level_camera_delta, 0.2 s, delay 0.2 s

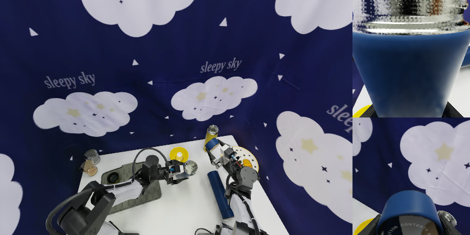R 171 582 383, -55 -16 82, 83 -24 51, 65. L 40 710 323, 95 23 20, 13 30 -95, 65. Camera 865, 0 72 70, 100 0 0

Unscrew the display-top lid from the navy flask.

R500500500500500500459 L501529480466518477460
